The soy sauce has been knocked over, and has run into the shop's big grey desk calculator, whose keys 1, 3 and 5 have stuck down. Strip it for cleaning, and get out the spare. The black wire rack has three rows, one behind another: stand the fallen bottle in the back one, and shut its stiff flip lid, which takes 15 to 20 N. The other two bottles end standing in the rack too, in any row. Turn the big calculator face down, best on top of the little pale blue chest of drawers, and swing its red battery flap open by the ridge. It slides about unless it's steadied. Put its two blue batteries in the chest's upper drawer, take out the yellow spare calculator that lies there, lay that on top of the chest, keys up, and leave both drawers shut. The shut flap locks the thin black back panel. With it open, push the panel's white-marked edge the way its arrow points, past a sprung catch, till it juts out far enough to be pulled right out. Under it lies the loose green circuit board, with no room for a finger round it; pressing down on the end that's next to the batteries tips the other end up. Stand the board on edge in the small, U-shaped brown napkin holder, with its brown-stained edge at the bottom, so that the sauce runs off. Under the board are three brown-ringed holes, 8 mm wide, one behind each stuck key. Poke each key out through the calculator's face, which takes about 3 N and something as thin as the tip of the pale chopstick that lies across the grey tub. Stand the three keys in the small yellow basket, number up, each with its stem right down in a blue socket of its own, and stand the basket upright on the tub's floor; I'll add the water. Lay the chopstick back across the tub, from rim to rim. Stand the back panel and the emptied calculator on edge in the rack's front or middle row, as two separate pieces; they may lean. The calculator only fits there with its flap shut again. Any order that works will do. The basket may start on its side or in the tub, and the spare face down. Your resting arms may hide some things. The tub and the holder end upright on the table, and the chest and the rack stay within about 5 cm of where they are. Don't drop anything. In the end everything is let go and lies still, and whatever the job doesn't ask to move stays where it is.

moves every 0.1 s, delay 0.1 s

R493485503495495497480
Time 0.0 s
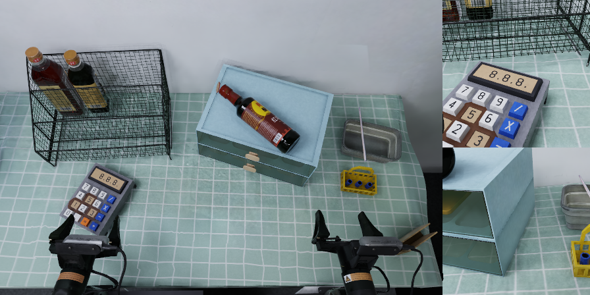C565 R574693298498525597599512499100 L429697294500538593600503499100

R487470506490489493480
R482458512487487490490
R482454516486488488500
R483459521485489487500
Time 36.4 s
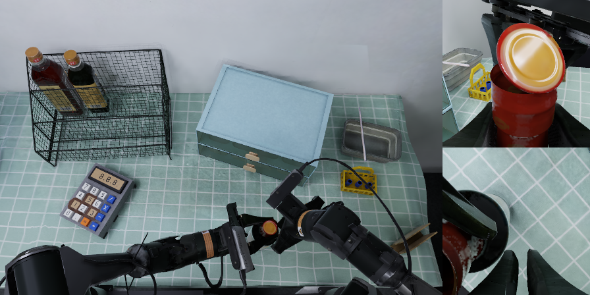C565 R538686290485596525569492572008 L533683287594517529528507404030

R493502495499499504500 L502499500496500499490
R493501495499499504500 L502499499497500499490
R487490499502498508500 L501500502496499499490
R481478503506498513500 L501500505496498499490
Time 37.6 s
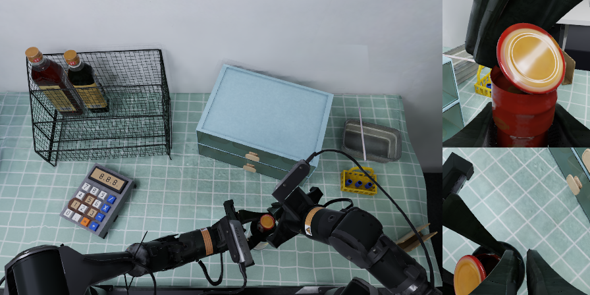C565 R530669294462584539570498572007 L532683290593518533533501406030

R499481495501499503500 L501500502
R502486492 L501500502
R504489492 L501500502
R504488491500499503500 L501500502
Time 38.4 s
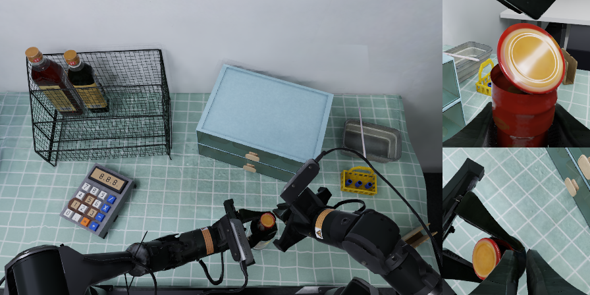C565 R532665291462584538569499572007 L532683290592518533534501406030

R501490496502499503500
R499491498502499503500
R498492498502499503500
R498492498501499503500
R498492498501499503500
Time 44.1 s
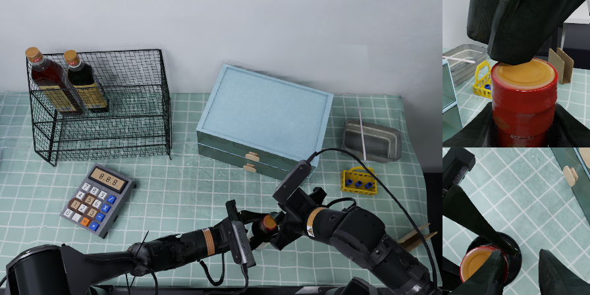C565 R533670293469588537569494572032 L533683289593518532532503405030

R520483522504509504511 L501501497
R521486522508513507500 L500500497
R522490523510517509500 L500500497
R523491524512519510500 L500501498
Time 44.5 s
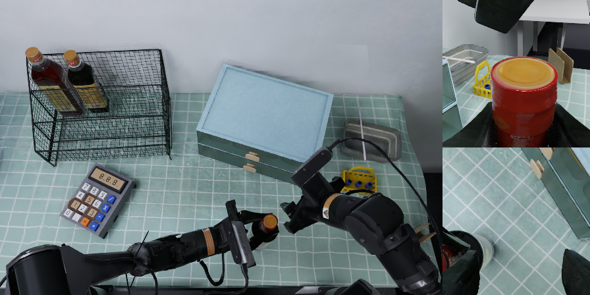C565 R542668300473587541578494563052 L533683289593518532532503405030

R519491522511518510500 L500485498
R516491520510516509500 L500470498
R515491518509515508500 L499458498
R510491514507510506500 L500459499499500497490
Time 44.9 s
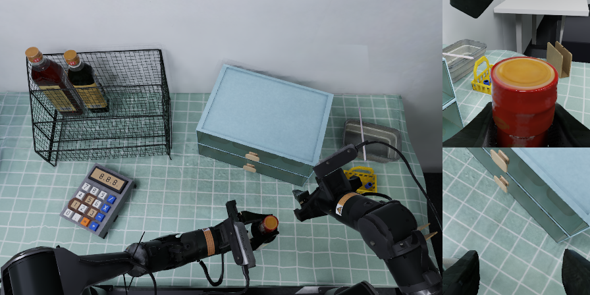C565 R549668306476581553588496547052 L533683289592524531530505405030

R510491514508510506500 L501445501500499492490
R512491515508511506500 L502430503500499489490
R515491517509513507500 L503416504500499487490
R510490513508510505500 L505417503501499483490
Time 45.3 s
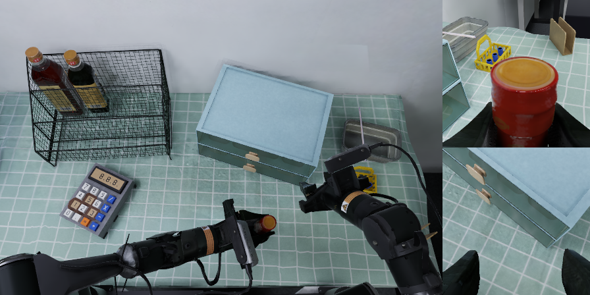C565 R553668309479578559593498536052 L530683289588536531530508405030

R505490509507505504500 L507421500502500479490
R501491505505502502500 L508427499503501478490
R500491504505501501500 L508432499502501478490
R499492504504500501500 L504421508503498478490
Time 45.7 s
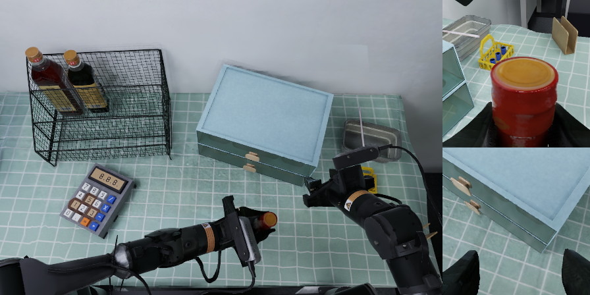C565 R555667311481576562596500529052 L530680289587538532531508405030

R499492504504500501500 L504421507503499478490
R499493503504500501500 L500418514503497480490
R499494502 L497421517504496483490
R499496501 L492428525503492485490
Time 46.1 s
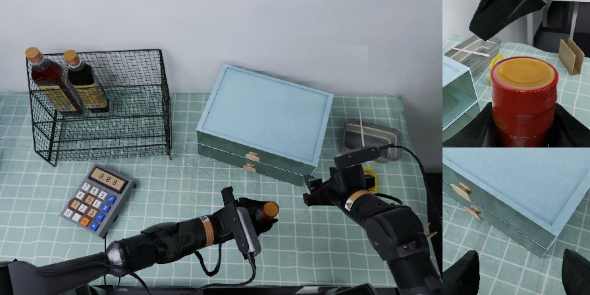C565 R555666312480574564596500529052 L530670293588532536535507407030

L489432531504490486490
L487435534504490486490
L484438535505489486490
L481439533505489486490
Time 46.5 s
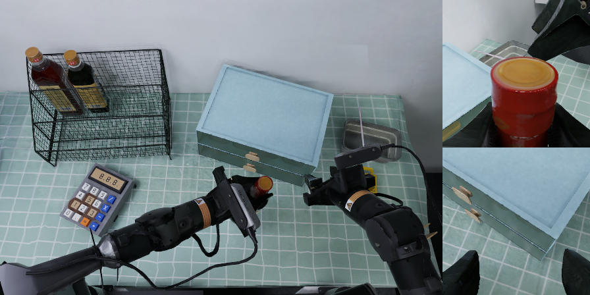C565 R555666312480573565596500529052 L526663305582531547547508412030

L480440532506489486490
L487443520505494486490
L485442520506494486490
L482440522506493485490
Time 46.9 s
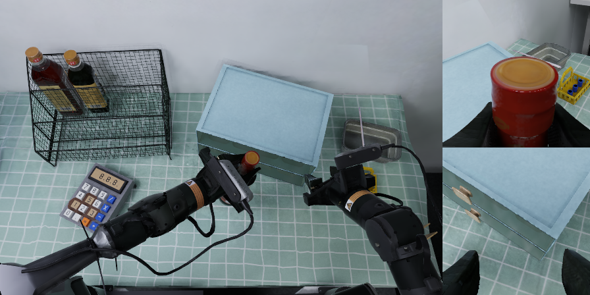C565 R555666312480573565596500529052 L519659317575532559559509420030

L478438526508491486490
L484442518508494486490
L482442517508494487490
L479441519508492487490
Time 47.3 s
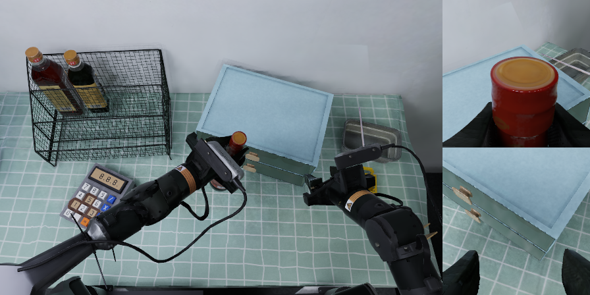C565 R555666312480573565596500529052 L513656326568531566567509427030

L474439523508491487490
L481441515508494487490
L479441514509494487490
L476440516509493487490
